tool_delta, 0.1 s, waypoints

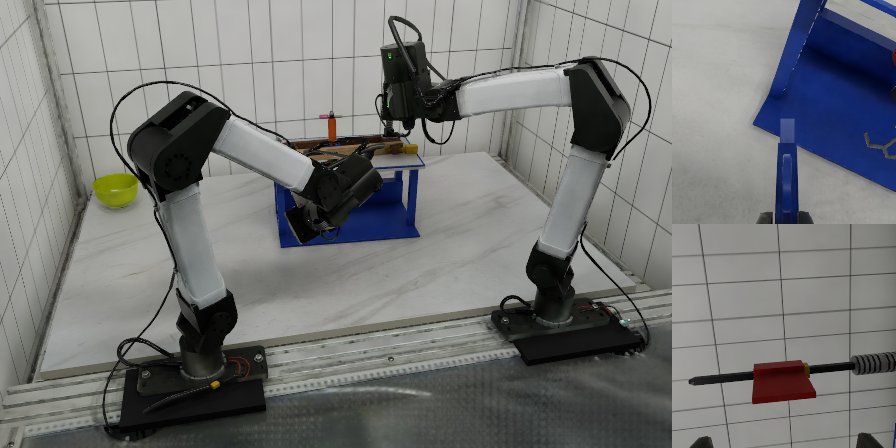R 123 349 1192, 3 11 99, -3 99 -11, 64. L -57 560 1019, -27 53 80, 85 -27 46, 9. Camera 685, 0 49 87, 100 0 0

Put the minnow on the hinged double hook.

R500501500499500500501 L497566492480499498491
